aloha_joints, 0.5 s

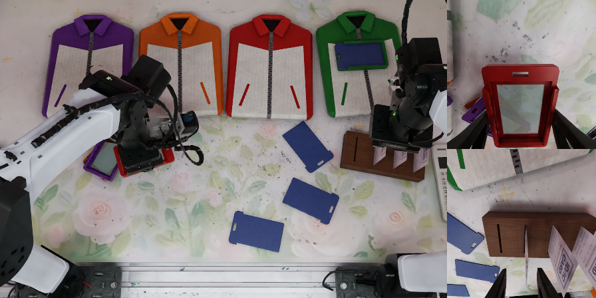R joints 1 90 63 -64 0 12, 262 -300 93, -1 0 -100, -19 -98 0, 33. L joints -28 98 65 -60 1 42, 251 168 68, -3 2 -100, -94 -34 2, 66. Camera 1 -2 872, 30 1 -95, 0 -100 -1
[-0.495, 1.703, 1.141, -1.044, 0.009, 0.735, 0.72, 0.011, 1.568, 1.099, -1.116, -0.007, 0.203, 0.36]

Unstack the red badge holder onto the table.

[-0.666, 1.814, 1.266, -1.024, 0.006, 0.860, 0.61, 0.011, 1.568, 1.099, -1.116, -0.005, 0.206, 0.35]
